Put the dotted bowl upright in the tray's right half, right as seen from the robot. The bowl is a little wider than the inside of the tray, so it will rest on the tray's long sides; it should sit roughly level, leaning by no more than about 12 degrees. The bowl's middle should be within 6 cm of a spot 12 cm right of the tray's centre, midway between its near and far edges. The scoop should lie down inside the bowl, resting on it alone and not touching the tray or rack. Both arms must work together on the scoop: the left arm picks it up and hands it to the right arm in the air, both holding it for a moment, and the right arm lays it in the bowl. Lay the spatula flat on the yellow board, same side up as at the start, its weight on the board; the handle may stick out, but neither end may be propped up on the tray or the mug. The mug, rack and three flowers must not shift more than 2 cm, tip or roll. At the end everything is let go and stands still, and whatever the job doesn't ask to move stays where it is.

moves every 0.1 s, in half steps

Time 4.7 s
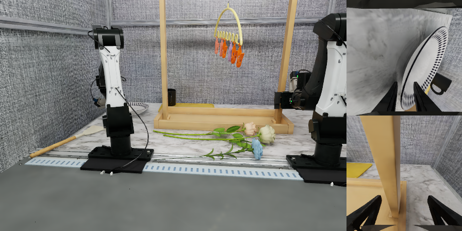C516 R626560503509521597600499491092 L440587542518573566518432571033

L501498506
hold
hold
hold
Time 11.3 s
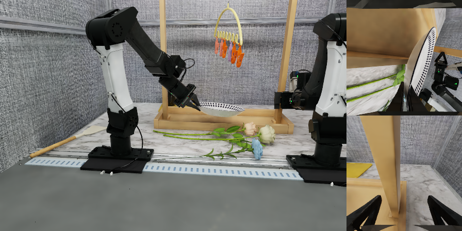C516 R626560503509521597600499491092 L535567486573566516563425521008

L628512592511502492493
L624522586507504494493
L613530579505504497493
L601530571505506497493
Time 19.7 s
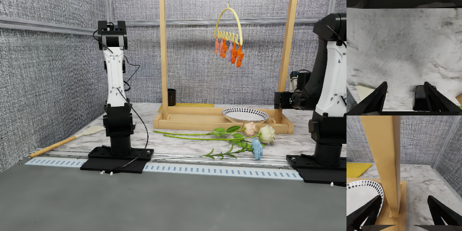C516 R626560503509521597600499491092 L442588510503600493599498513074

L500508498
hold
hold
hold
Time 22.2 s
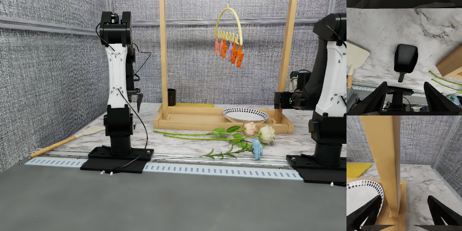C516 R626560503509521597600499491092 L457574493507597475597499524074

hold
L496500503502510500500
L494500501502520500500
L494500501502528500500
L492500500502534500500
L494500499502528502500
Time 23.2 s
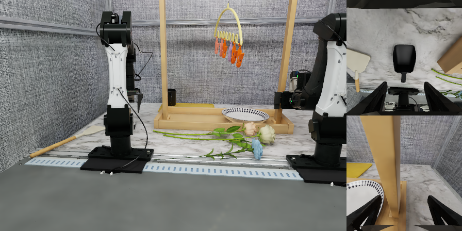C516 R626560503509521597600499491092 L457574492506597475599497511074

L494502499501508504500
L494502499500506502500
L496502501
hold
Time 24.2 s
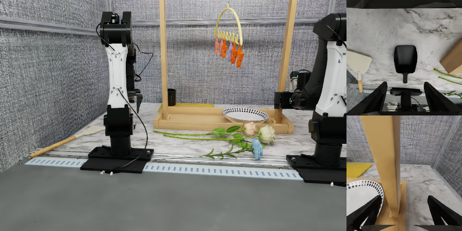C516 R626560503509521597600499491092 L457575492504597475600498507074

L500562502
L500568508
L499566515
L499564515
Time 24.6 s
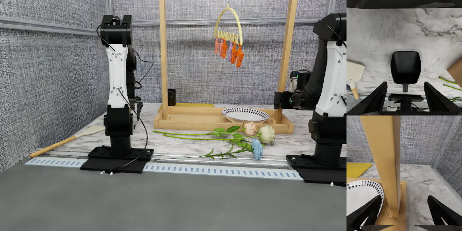C516 R626560503509521597600499491092 L457583492504597476600498507074

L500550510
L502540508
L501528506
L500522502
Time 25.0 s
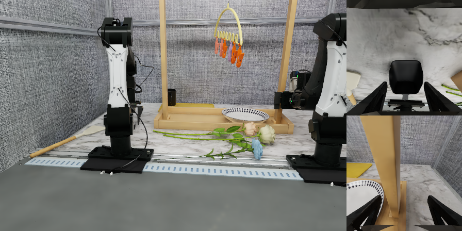C516 R626560503509521597600499491092 L457587493504597477600498507074

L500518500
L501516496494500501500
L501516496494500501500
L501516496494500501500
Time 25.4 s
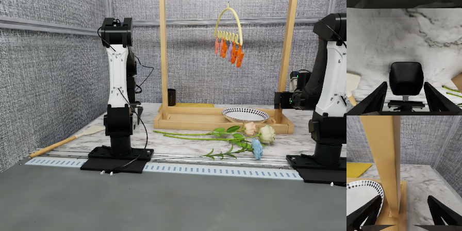C516 R626560503509521597600499491092 L456588494503597477600498507074

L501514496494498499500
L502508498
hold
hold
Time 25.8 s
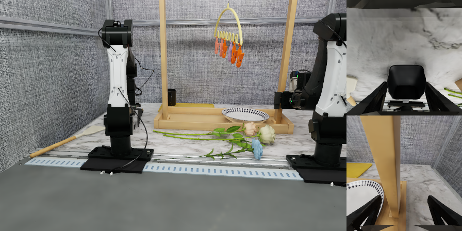C516 R626560503509521597600499491092 L456589493503597475600498507074

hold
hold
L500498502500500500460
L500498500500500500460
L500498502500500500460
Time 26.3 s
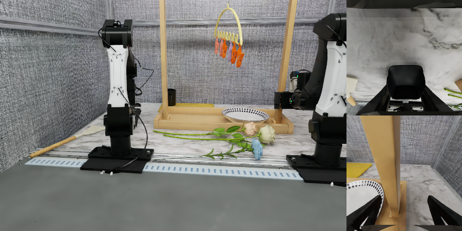C516 R626560503509521597600499491092 L456589493503597475600498507055

L500498502500500500460
L500498502500500500460
L500498502500500500460
R480492484500500498500 L501458494502500500490
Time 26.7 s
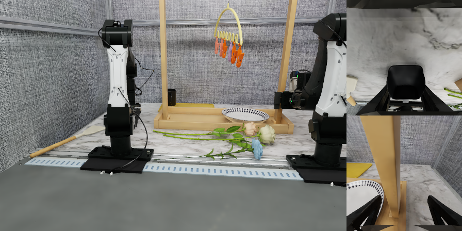C516 R626560503509521597600499491092 L456589493503597475600498507055

R460484467501500494500 L501420485504500501490
R427488444496498489500 L524388470514492497490
R410500429489500486500 L544368458521484494490
R393526426477500478500 L583388448524478489490
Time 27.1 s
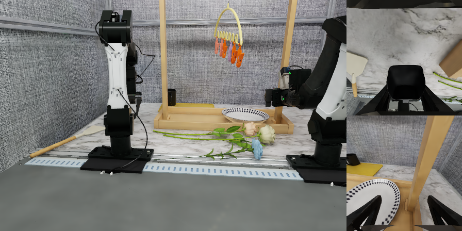C516 R609554496502517598600496499092 L460574491504599484599498510055

R391546427468502474500 L614420437519476484490
R393564426462502465482 L636460437512474481490
R399564429461502459482 L641476444510472480490
R403540437469502458476 L644486464512470479490
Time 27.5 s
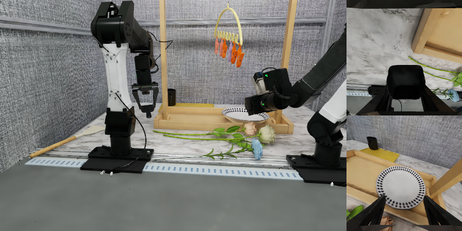C516 R583560484492532594597481515073 L481566482511599492598490515055

R402524441473500457486 L645490480514468479490
R410504451473498461478 L647496500514468479490
R418488460474496463485 L648500514514468477490
R422462471471494467482 L645498539511468475490
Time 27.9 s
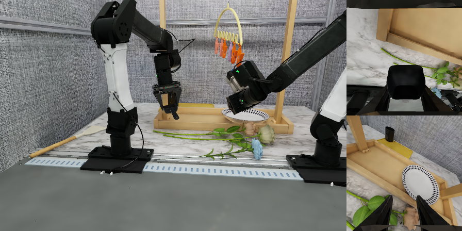C516 R562557477489545589591469527046 L503566478518598496596483523055

R419450474466492466490 L646494561509470474490
R440462476469492470495 L647480586510474469490
R464482475471494471500 L642472595509478465490
R501514475478498474500 L632462593507482464490
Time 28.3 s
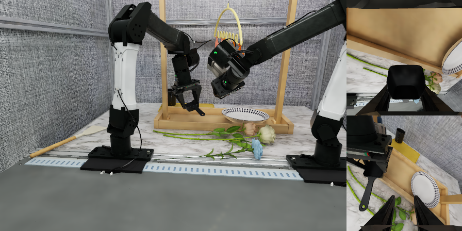C516 R548547475488555583587465535039 L525565489528596500591473533055

R512526481483500479500 L622458585503486465490
R516522487489500486500 L597462565502490469490
R509512492494500493500 L575468548501494473490
R505506495 L544480524500496482490
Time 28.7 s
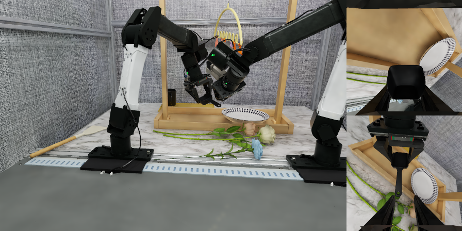C516 R550549474491559580584462538039 L538561499539592502585463538055

R504504497 L527484513501498487490
R504504497 L518488508502500489490
L516488509504502491490
L516488509504502491490
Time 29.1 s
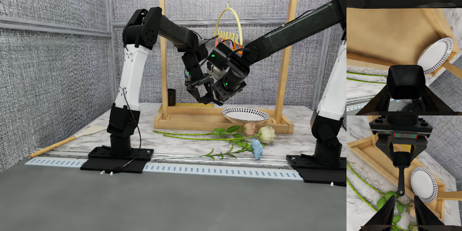C516 R550550473492560580584461538039 L539561499541591501584462539056

L515488511507502492490
L515490511507502492490
L510492510505500495490
L507494505
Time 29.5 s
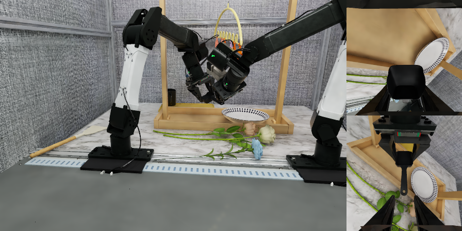C516 R550550473492560580584461538039 L541560500543590503583459538056

L505496503
hold
hold
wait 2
R495512517500502498500
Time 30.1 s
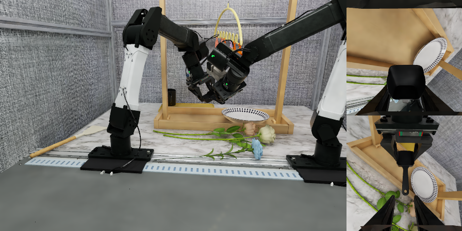C516 R550550473492560580584461538039 L541560500544590503583458538056

R495526534
R492530551498500500500
R492524559
R493516555501498506500
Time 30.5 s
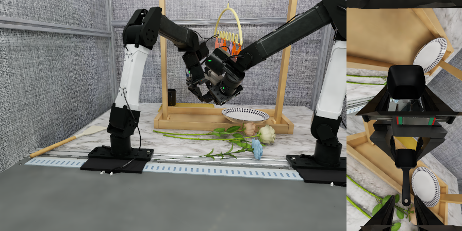C516 R550555479494562579584460537039 L541560500544590503583458538056

R489516547501496506500
R489512535501494504500
R491510526501496504500
R495504515
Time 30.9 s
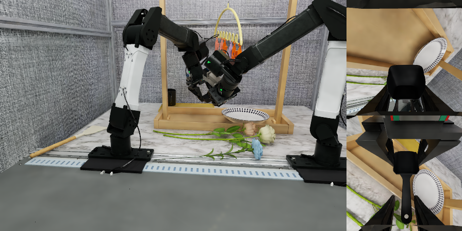C516 R548557484493562578584462538039 L541560500544590503583458538056

R498502511
R500500510
R502500508
R504502507
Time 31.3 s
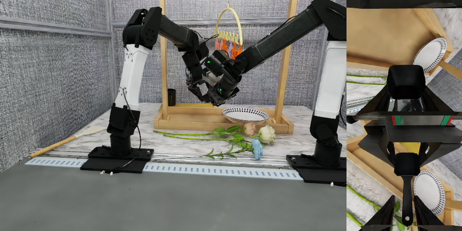C516 R548557484492561579585463538039 L541560500544590503583458538056

R504502507
R503502505
R503504504
R502504500
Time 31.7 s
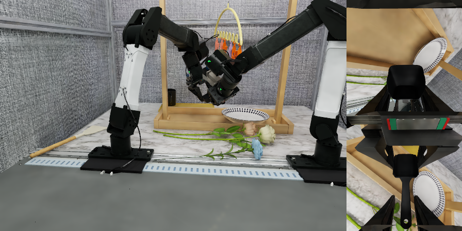C516 R548557486491561579585463538039 L541559500544590503583458538056

R502506500
R504506499
R504506499
R504504499
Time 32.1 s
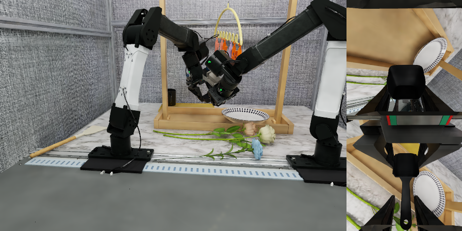C516 R548557485491561579584463538039 L541560500544590503583459538056

R502500500
hold
hold
R500498500500500500462
R500500500500500500462
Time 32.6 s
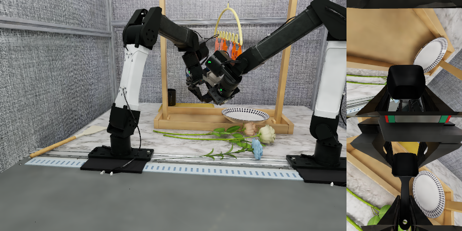C516 R548557486492561579584462538018 L541560500543590503583459538056

R500500500500500500483
R498500498500500500485
R500500498500500500485
R500500498500500500485
R500500498
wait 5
L500500500500500498521
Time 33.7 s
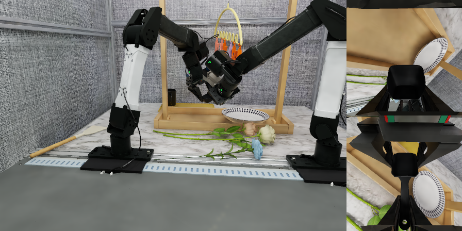C516 R548557486492561579584462538017 L541560500543590503583459538056

L500500500500500498521
L500500500500500498519
hold
hold
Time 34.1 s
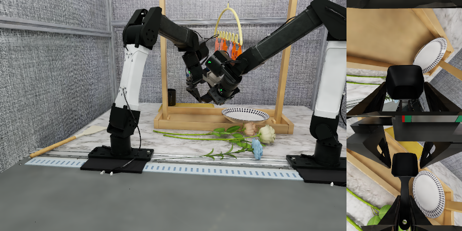C516 R548557486492561579584462538017 L541559500544590503583458538074

hold
L483466495
L468430494502500500500
L436404487514514507500
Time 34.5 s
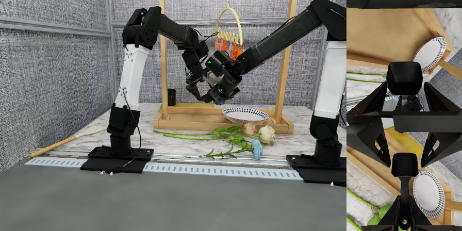C516 R548558485492561579584462538017 L540556500544590503583459538074

L408388480525530513500
R531508500506502507490 L372412453532544526500
R559516498511504512490 L351446433534552536500
R594526501514506519490 L341492413529552543500
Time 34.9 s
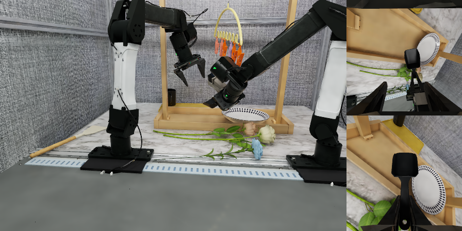C516 R556564483494562578585462537017 L525541494540591510590459516074

R603512513519506531490 L339524403524550548500
R601498532516506538490 L339542415520544545500
R595490545509506543490 L340544429519540541500
R579488567494508548490 L335544445516534538490
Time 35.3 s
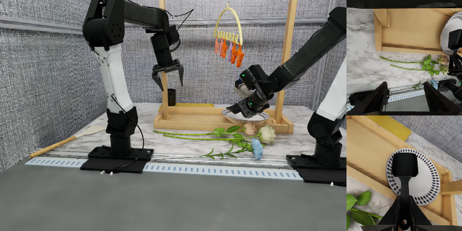C516 R580570486496561579593474525017 L501547481526596513597475496073

R567496578479506554490 L336546451513534534490
R528514566472500551490 L339546452511532534485
R493528553469494547490 L340550450507532533491
R465534530479488535490 L344550449505534534487
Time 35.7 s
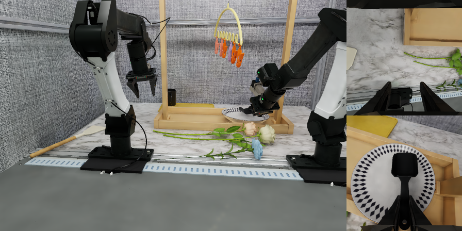C516 R591576496489571570598497518017 L475553475514597518599488488056

R463532518488488523490 L346550448503534534491
R473510516499492515490 L350552446499536533486
R481494516504494509490 L352552447499538533491
R486494511504494507490 L353552451500540531487
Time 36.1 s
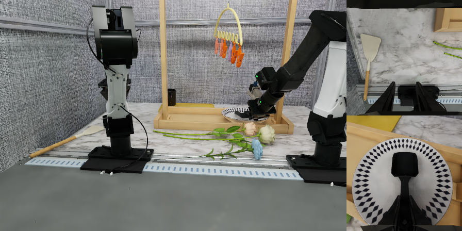C516 R588579497484572567598503520017 L450561466502598518599501485040

R488494509501496506490 L355550453500542531491
R489494508501496506490 L358546454505544532490
R489494508503496505490 L358544458505544532494
R491494508 L365542461509544531500
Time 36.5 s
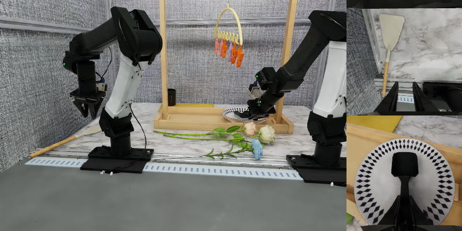C516 R587579497482572567598505521017 L426569457491598518597513479029

R493494508 L370538466510544530500
R495494505 L397528479510540527500
R497494505 L424520489509536523500
R499494504 L460510502507528515500
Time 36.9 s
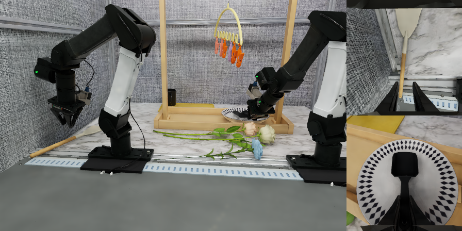C516 R586579497480571567597506522017 L409573451482596523591524468029

R501494504 L485506507506520509500
R501496504 L499506506505514503500
R501496504 L505506505502508500500
R503496504 L509508502502506498500
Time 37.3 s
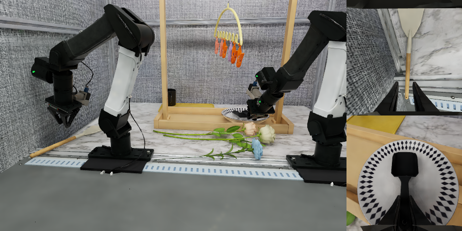C516 R586579497480571567597507522017 L407573452480595525588529463029

R503496504 L510508500
R502498502 L510508500
L508506498
L504502499
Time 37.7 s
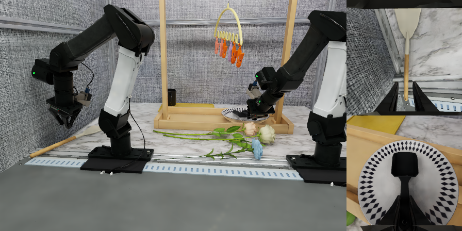C516 R586579497480571567597507522017 L408574452481595526588528461029

hold
hold
hold
R500498502500500500521 L498524502
R500498502500500500522 L495546507499500496500
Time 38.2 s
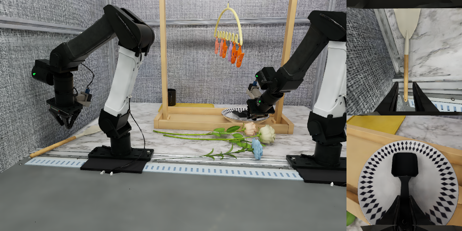C516 R586579498480571567597506522018 L408574452482595526588528461029

R500498502500500500518 L490562510
L481562516
R503476493 L474548520504498507500
R503452487502500500500 L472538520504498511500
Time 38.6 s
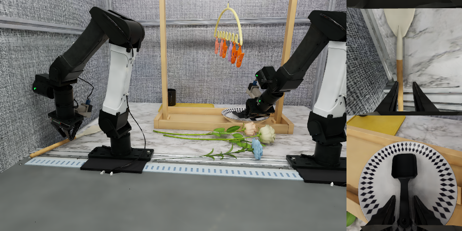C516 R586577498480571568597506522037 L409586453486596525589523461029

R507424474 L474524520504498511500
R510408461 L475516517504498509500
R517428443 L482508512501498506500
R520456430489500496500 L489506508
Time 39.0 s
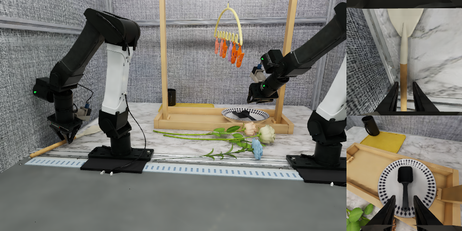C516 R587560495478564573597507523037 L406589454483595526588526461029

R520494430483500495500 L493502508
R518516439478500494500 L495502505
R511526457480500494500 L497502505
R508526470485500495500 L499502504
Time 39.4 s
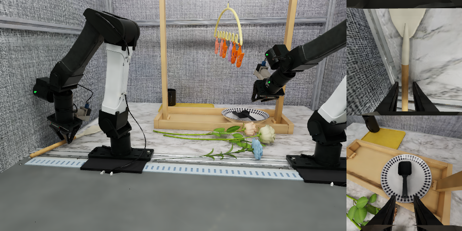C516 R589559489479568570597507523037 L406589455483595527588527461029

R506518478489500496500
R503512483493500497500
R503510485494500499500
R501508487 L497500496
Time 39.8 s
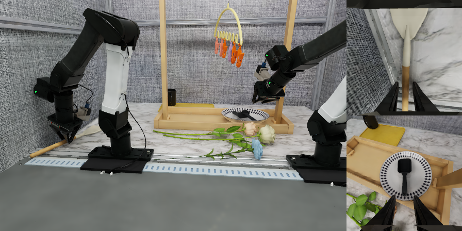C516 R589560488480570569597506522037 L405589455482595527588527462029

R502508489
R500506492
R501506494
R499504496
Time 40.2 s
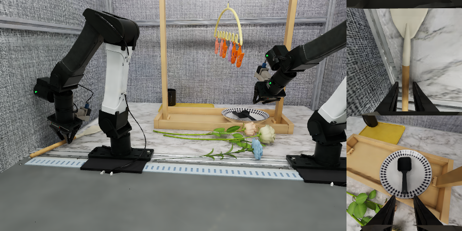C516 R590560487480571568597506522037 L405589455482595526589527462029

R500504498
R500504498
R500504500
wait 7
L500504502500500500494
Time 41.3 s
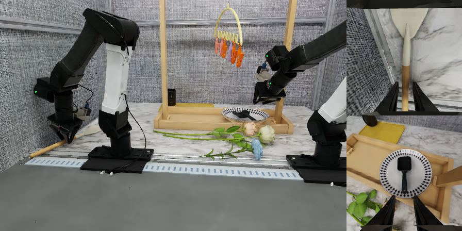C516 R590560486480571567597507522037 L405589455482595526589527462028

L500510502500500500494
L498510502500500500495
L498508502
L498508502500500500476
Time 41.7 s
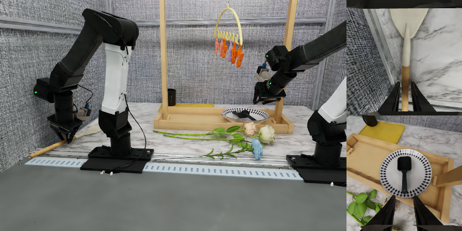C516 R590560486480571567597507522037 L405590455483595526589527462018

L500508502500500500477
L500506502500500500488
L500506502500500500488
L500506500500500500488
L502490502500500502490
